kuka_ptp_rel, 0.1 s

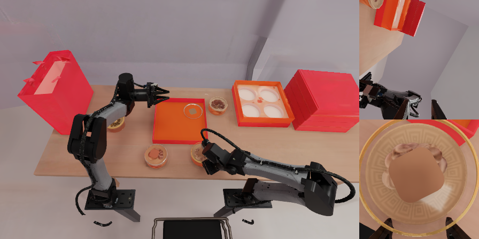R joints 56 61 29 -36 12 25, 153 -145 51, 38 19 -90, 48 -88 2, 62. L joints -12 104 69 25 74 -103, 393 61 264, 6 -100 -4, 37 -2 93, 27. Camera -177 27 909, 56 -3 -83, -1 -100 3

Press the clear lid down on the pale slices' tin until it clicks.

R: PTP_REL {A1 -0.02, A2 -0.91, A3 2.37, A4 -3.26, A5 -0.05, A6 -0.08}
R: GRIP(62.2)
L: GRIP(28.3)
